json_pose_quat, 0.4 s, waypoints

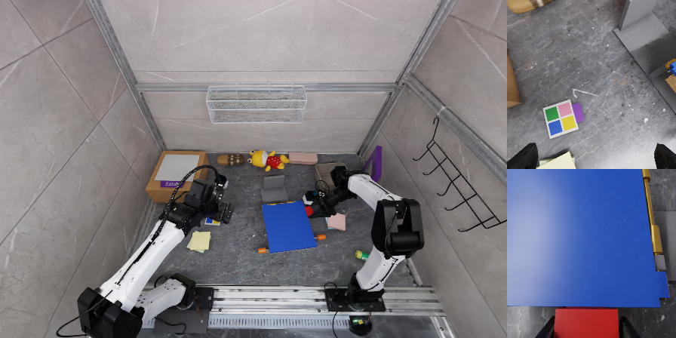R 303 -178 115, -11 66 -75, 99 14 -1, 47. L 275 183 212, 58 -26 -77, -41 -91 0, 93. Camera -122 54 892, 65 1 -76, 1 -100 0
{"right": {"position": [0.303, -0.178, 0.115], "rotation": [0.273, -0.614, -0.705, -0.228], "gripper": 0.047}, "left": {"position": [0.275, 0.183, 0.212], "rotation": [0.070, 0.920, -0.197, 0.331], "gripper": 0.093}}

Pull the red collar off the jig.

{"right": {"position": [0.303, -0.180, 0.118], "rotation": [0.268, -0.613, -0.705, -0.234], "gripper": 0.000}}
